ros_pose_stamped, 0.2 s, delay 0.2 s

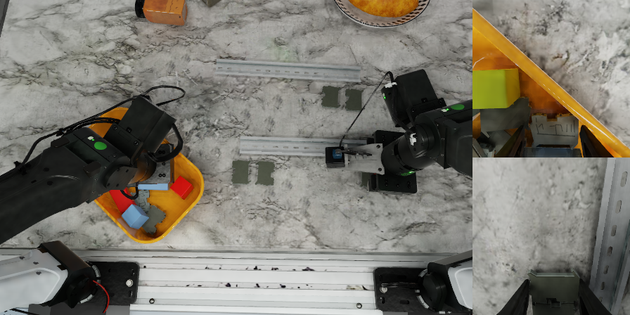R 198 -212 16, 1 18 -98, 100 -3 0, 46. L 214 189 25, 31 0 -95, 2 -100 0, 55. Camera 7 -6 712, 30 6 -95, 2 -100 -5
right_pose: {position: {x: 0.1976, y: -0.2118, z: 0.0158}, orientation: {x: -0.715, y: -0.692, z: -0.068, w: 0.063}}
right_gripper: {position: 0.0464}
left_pose: {position: {x: 0.2139, y: 0.1893, z: 0.0252}, orientation: {x: 0.988, y: 0.008, z: 0.155, w: 0.000}}
left_gripper: {position: 0.0554}

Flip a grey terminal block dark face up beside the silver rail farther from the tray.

right_pose: {position: {x: 0.1977, y: -0.2118, z: 0.0160}, orientation: {x: -0.715, y: -0.693, z: -0.069, w: 0.063}}
right_gripper: {position: 0.0614}
left_pose: {position: {x: 0.2145, y: 0.1889, z: 0.0254}, orientation: {x: 0.988, y: 0.009, z: 0.156, w: 0.001}}
left_gripper: {position: 0.0367}
